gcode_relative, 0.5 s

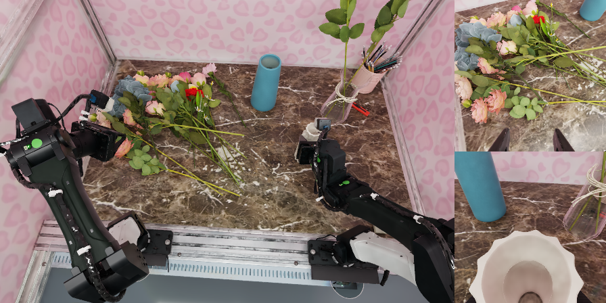R 316 -205 133, 91 5 -42, 6 -100 2, 59. L 210 333 278, 65 -25 -72, -34 -94 1, 41. Camera -122 28 871, 46 3 -89, 6 -100 0

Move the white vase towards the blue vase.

T1 G91 G1 X-0.4 Y-0.4 Z-5.2 A0.1 B0.0 C0.2 S17.3
T2 G91 G1 X0.0 Y0.0 Z0.0 A0.0 B0.0 C0.0 S40.5
